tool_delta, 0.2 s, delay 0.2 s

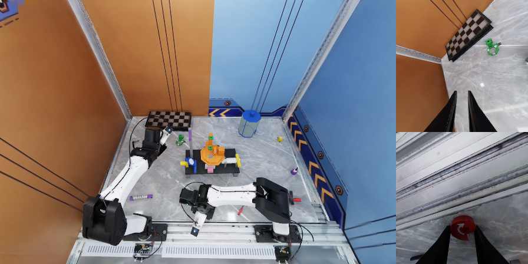R 19 880 217, 0 100 1, -93 0 37, 40. L -223 694 518, -14 63 77, 71 60 -36, 20. Camera 897, -1 77 64, 100 1 0

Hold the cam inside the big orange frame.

R492497448497505529460 L500500500500500500499
